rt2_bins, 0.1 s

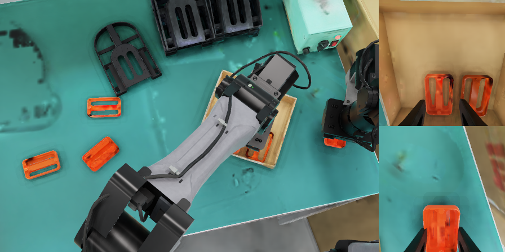R 260 -310 31, 13 -5 -99, -41 -91 0, 39. L 296 -114 43, 14 -9 -99, -54 -84 0, 45. Camera 81 31 822, 30 -6 -95, -21 -98 0

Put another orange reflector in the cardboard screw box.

0 135 139 135 128 127 123 176 129 145 131 125 125 119 133
